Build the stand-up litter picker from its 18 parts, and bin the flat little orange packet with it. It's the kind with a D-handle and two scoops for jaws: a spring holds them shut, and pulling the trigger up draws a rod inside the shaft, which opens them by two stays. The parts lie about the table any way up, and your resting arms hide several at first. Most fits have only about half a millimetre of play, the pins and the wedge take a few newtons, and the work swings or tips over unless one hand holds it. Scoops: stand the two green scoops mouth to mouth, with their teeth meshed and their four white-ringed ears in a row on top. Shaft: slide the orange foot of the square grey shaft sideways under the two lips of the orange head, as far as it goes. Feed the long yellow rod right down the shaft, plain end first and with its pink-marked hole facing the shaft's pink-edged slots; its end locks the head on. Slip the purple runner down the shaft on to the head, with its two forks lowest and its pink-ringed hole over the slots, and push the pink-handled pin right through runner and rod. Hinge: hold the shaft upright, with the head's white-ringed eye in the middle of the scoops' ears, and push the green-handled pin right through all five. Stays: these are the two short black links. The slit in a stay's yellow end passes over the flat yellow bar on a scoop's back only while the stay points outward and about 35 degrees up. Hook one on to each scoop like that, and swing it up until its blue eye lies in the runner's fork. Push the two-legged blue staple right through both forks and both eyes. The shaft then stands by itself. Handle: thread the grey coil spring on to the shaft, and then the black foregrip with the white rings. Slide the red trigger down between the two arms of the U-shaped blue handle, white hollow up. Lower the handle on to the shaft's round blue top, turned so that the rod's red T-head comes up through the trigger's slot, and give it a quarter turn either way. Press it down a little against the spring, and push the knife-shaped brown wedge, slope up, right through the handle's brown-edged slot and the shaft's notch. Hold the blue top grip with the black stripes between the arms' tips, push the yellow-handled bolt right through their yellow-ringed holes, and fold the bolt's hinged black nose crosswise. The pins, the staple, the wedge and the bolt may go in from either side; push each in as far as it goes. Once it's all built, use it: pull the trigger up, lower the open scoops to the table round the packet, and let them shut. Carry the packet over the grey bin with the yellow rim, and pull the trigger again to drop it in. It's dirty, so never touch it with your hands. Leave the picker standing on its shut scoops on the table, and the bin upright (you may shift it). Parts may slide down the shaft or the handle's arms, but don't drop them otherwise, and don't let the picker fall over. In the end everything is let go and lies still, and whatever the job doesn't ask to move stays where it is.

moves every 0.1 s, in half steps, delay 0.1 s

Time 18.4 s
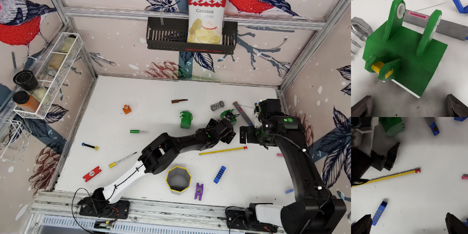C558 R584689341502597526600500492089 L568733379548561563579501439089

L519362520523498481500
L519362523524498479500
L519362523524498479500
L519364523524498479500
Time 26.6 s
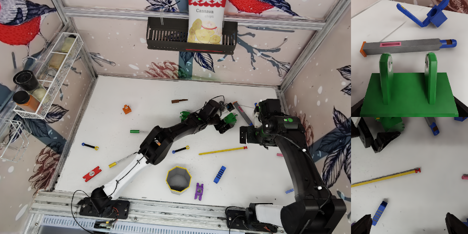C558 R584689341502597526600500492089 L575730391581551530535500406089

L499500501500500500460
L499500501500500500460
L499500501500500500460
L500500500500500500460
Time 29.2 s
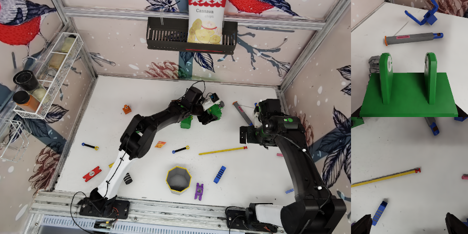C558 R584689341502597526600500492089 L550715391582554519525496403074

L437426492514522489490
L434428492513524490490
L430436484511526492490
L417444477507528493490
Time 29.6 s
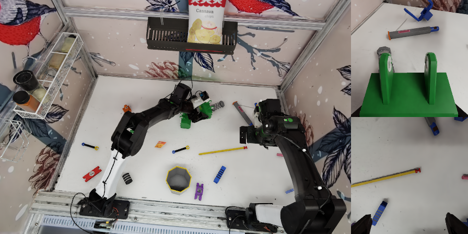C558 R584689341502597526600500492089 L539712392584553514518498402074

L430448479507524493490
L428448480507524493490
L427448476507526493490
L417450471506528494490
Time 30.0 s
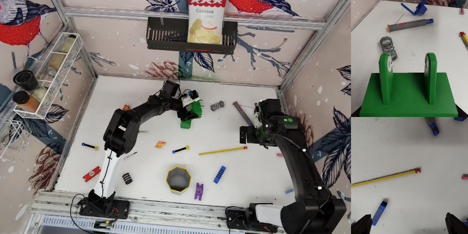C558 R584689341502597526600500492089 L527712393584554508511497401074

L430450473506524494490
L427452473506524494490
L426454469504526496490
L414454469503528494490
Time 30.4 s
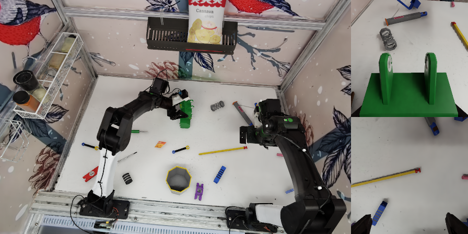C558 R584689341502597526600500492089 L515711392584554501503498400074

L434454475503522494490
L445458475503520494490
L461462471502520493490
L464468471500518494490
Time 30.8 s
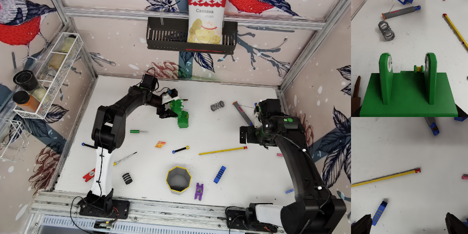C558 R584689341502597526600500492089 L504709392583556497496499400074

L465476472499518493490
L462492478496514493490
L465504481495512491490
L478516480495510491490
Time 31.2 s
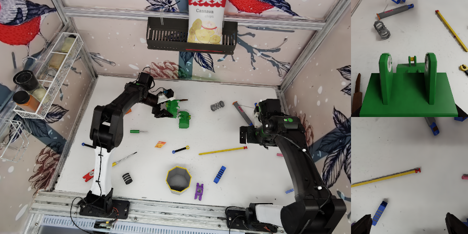C558 R584689341502597526600500492089 L499709391582557493491501400074

L488522479495510491490
L495524480493508490490
L496528479493506490490
L498534480493504490490
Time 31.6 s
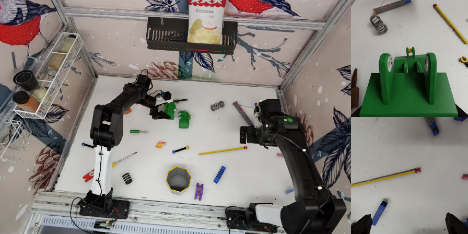C558 R584689341502597526600500492089 L497713391582557491489501401074

L498534483493504490490
L499528487496504490490
L500526489496504490490
L500524486495504489490
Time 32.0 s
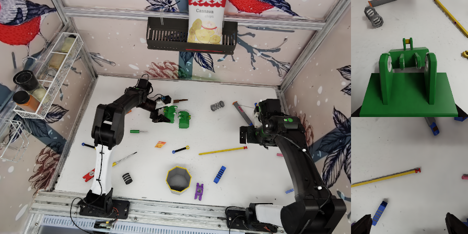C558 R584689341502597526600500492089 L497720390582557491488500401074

L499522487495504489490
L500520486495504489490
L500518486495502489490
L503514483495502489490
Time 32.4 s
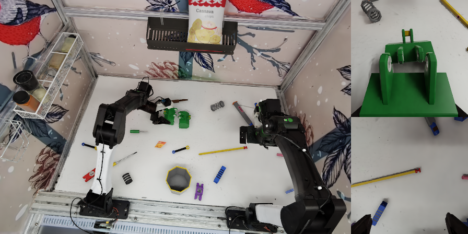C558 R584689341502597526600500492089 L497725390582557491488501401074

L506512483493502490490
L507512485493502490490
L510512482493504490490
L509508480492504491490
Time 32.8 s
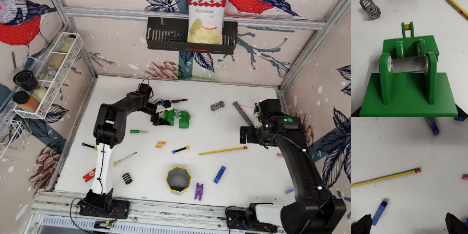C558 R584689341502597526600500492089 L497728391582557492488502401074

L510508479490504490490
L510508479492502491490
L510504479492502491490
L510506479490502490490
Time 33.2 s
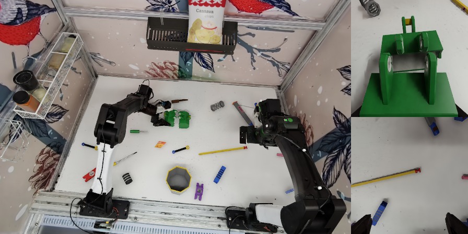C558 R584689341502597526600500492089 L497729391583555492489502401074

L509512480490502493490
L509512480492504494490
L509512478490504496490
L506510477490504496490
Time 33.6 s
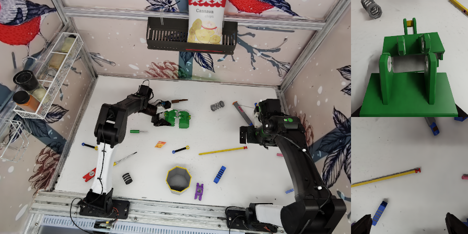C558 R584689341502597526600500492089 L498729391584554492489503401074

L506510477490504498490
L506510477490504498490
L506510477490504498490
L505510479490502498490
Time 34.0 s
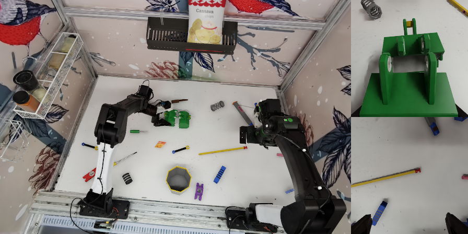C558 R584689341502597526600500492089 L498729391584553492489502401074

L503510480493502498490
L502510484494502500490
L499508490
L499506496
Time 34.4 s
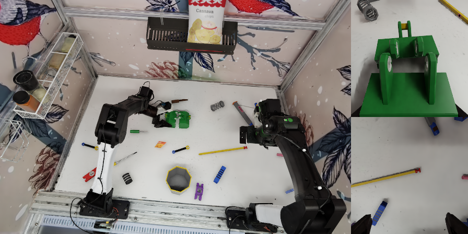C558 R584689341502597526600500492089 L499730389585552489488500401074

L497506497
L497506497
L497506497
L497506497
L497506497
L497506497
L497506497
L497506497
L497506500
L497506500
L497504500
L497504500
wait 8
L496502499499492504490
L494500497499486504490
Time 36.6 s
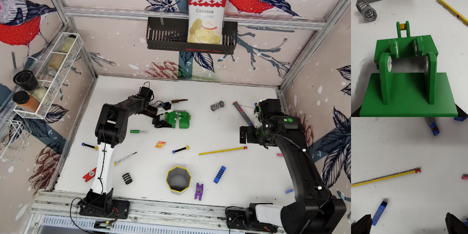C558 R584689341502597526600500492089 L499730389585551489487500401074

L494498497498480507490
L496496501498476507490
L497496508498480507490
L498496513498486507490
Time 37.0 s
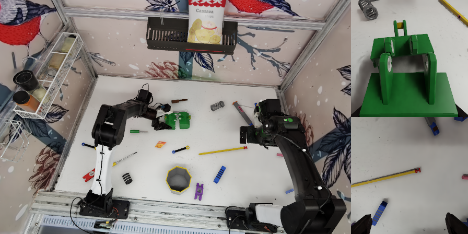C558 R584689341502597526600500492089 L498730386585552495494500400074

L500496514499490504490
L498496516499490504490
L498496516499490504490
L498496516499492504490
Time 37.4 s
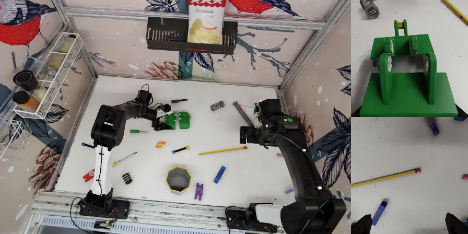C558 R584689341502597526600500492089 L498730386585552495495500400074

L498496516499492504490
L498496516499492504490
L498496516499492504490
L497496514500492506490
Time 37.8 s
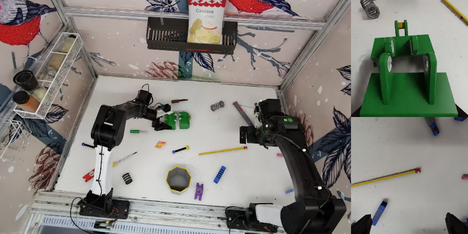C558 R584689341502597526600500492089 L499730386585552495495499400074

L497498514500492506490
L497498514501492504490
L497498514501492504490
L497498514501494504490
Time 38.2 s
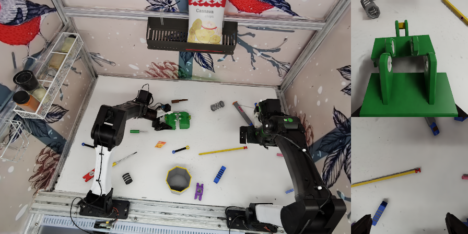C558 R584689341502597526600500492089 L499730386585552496495499400074

L497498514500494506490
L497498514500494506490
L497498508499486504490
L497498503499480504490
L497498506499482504490
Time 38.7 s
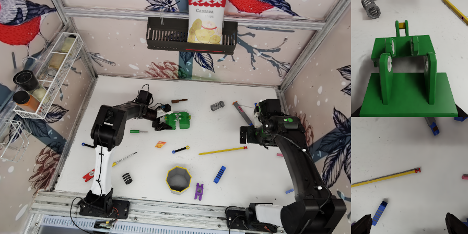C558 R584689341502597526600500492089 L499730386585552498498500400074

L496496507497486503490
L497498508499492501490
L497498508499494501490
L497498508497494503490
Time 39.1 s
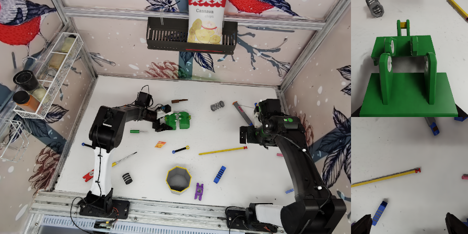C558 R584689341502597526600500492089 L499730386585552501501500400074

L497498508497494503490
L497498508497494503490
L497498508499494501490
L497498508499494501490
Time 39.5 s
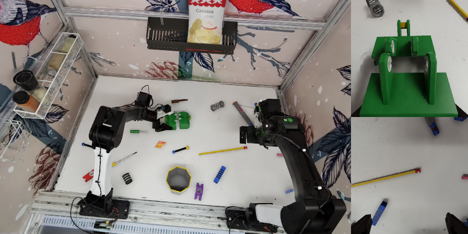C558 R584689341502597526600500492089 L499730386585552501502499400074

L497498508
L497498508
L496498507
L496498507
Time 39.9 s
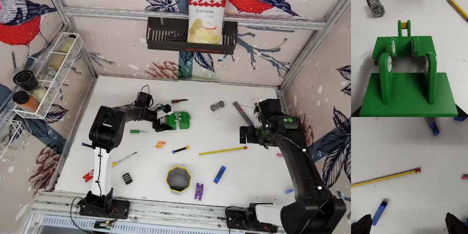C558 R584689341502597526600500492089 L499730386585552501502499400074

L496498507
L496498507
L497496511500494503490
L498494516499492501490
L504494516499492501490
L508494514500492503490
L512496516500494503490
L515496513
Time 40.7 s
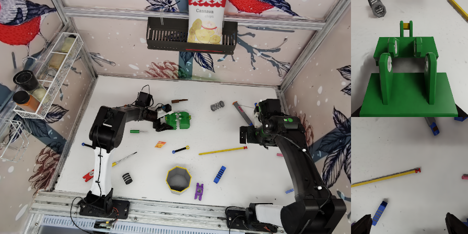C558 R584689341502597526600500492089 L500730386585553502504499400074

L517494512
L521496510
L522498509
L521500507
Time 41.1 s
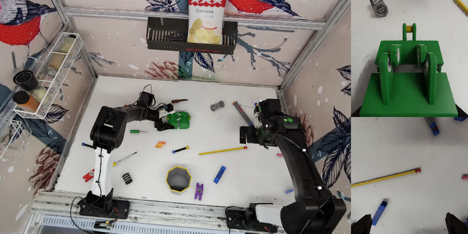C558 R584689341502597526600500492089 L501730387584554504505500400074

L517500506
L513502504
L511502503
L510502502
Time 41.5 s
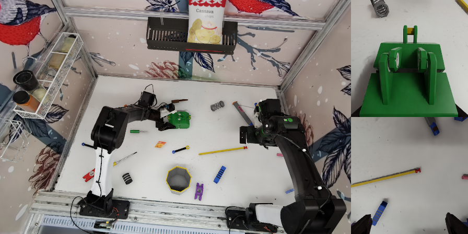C558 R584689341502597526600500492089 L502729388583555505506500400074

L510502502
L510502502
L508502503
L506502500
hold
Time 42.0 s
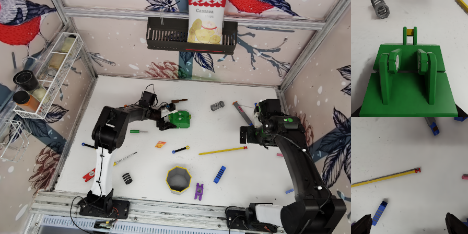C558 R584689341502597526600500492089 L503730388584554504506499400074

hold
hold
hold
L500500497500500500516
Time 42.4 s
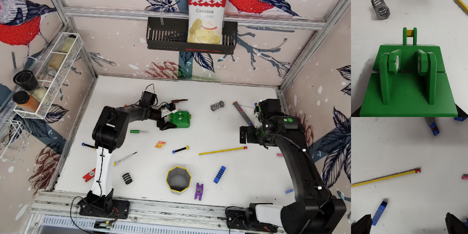C558 R584689341502597526600500492089 L504730388584554504506499400074

L499500499500500500516
L500500497500500500515
L501480504506502494500
L501480504506502494500
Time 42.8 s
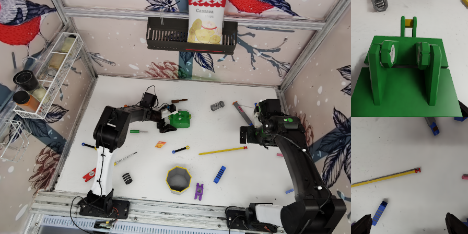C558 R584689341502597526600500492089 L503733387583556503507496400088

L501480504506502494500
L500480503506502494500
L501482504504502496500
L500482503504502496500
L500482503
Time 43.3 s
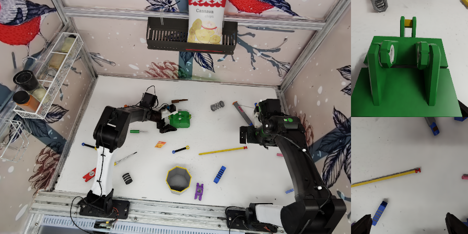C558 R584689341502597526600500492089 L503733387583555503507496400089

L503482503
L504482501
L504484501
L503484503
L501484504
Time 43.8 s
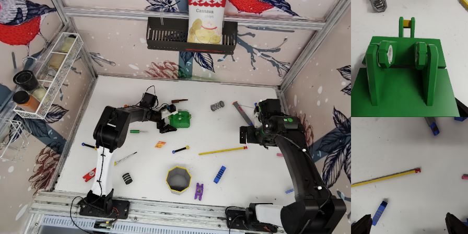C558 R584689341502597526600500492089 L503732387583555503506495400089

L503486506
L501490504
L501494504
L501498504
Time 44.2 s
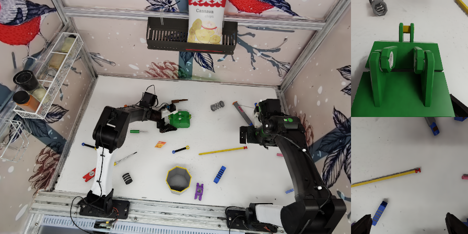C558 R584689341502597526600500492089 L504731387584554503506496400089

L501498504
L501498504
L501498504
L501498504
L501498504
L501498504
L500498503
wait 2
L491484503
L480472502
L473460501
L466452502
L463452499
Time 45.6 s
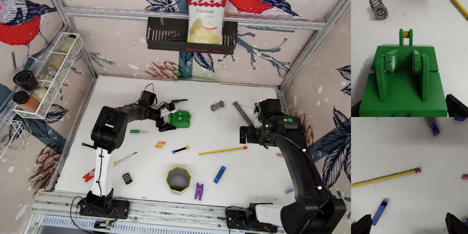C558 R584689341502597526600500492089 L501726388584554504505499400089

L463458496
L446464488496500507500
L428468480494500511500
L427474479494500514500
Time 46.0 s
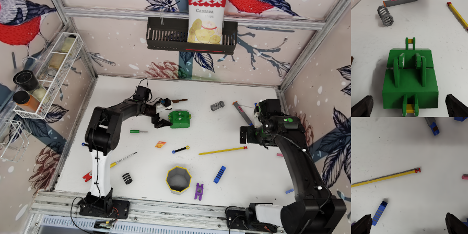C558 R584689341502597526600500492089 L495719388584555505505501400089

L419488473493500518460
L414504469491500525460
L405516461491500531469
L417520466491500528490
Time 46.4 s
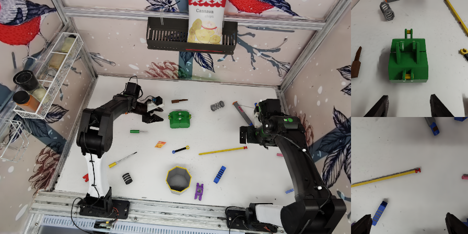C558 R584689341502597526600500492089 L483715386579561505505501400045

L416518464491500528495
L413520461491502531500
L403522457489500532500
L416518462491500528500
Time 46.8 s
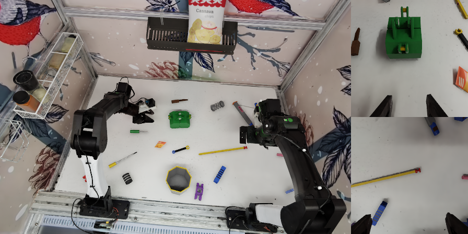C558 R584689341502597526600500492089 L471715383572569505505502400040

L416518459490500529500
L413522453488502531500
L409524449485502531500
L416524450485502528500
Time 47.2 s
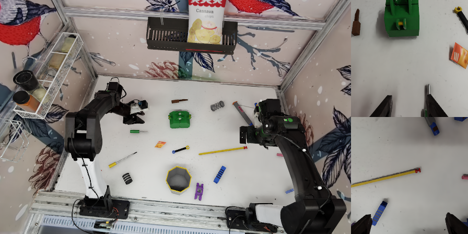C558 R584689341502597526600500492089 L460715381563577507505505400040

L427524450485502525500
L442522454485502522500
L449522455484502518500
L456520457484500515500
